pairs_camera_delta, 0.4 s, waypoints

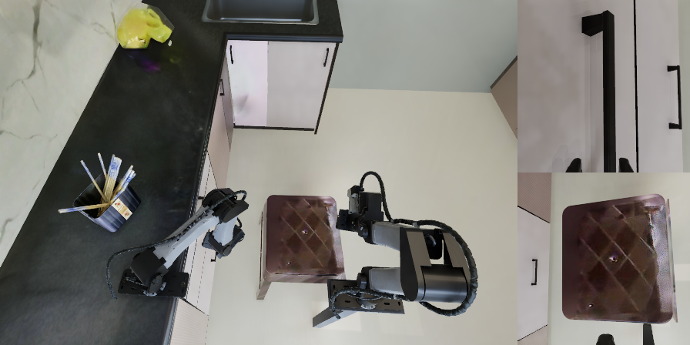R 286 155 981, -17 0 98, 97 17 17, 0. L -224 292 1278, -48 -5 88, 81 35 46, 24. Camera 907, -1 -54 -84

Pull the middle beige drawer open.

R: position x=+0 y=+1 z=+0 rotation rx=-0.1 ry=-0.1 rz=+0.2 | L: position x=-7 y=+7 z=+16 rotation rx=+0.0 ry=+1.1 rz=+0.4 grip=-1
